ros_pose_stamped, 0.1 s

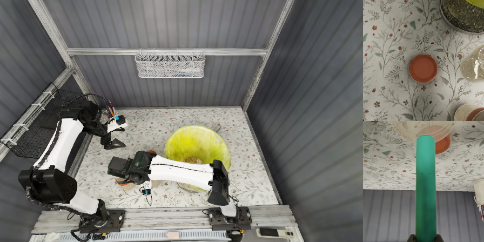R 186 78 237, 65 6 -76, -9 100 0, 16. L 303 210 258, 15 -63 -76, -97 -25 1, 94. Camera -130 -71 883, 65 -1 -76, -2 -100 0
right_pose: {position: {x: 0.1863, y: 0.0776, z: 0.2371}, orientation: {x: -0.044, y: 0.937, z: 0.018, w: 0.346}}
right_gripper: {position: 0.0156}
left_pose: {position: {x: 0.3030, y: 0.2096, z: 0.2583}, orientation: {x: 0.744, y: -0.573, z: 0.269, w: 0.214}}
left_gripper: {position: 0.0938}

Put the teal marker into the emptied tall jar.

right_pose: {position: {x: 0.1853, y: 0.0778, z: 0.2308}, orientation: {x: -0.048, y: 0.939, z: 0.011, w: 0.340}}
right_gripper: {position: 0.0000}
left_pose: {position: {x: 0.3030, y: 0.2096, z: 0.2583}, orientation: {x: 0.743, y: -0.574, z: 0.270, w: 0.214}}
left_gripper: {position: 0.0942}
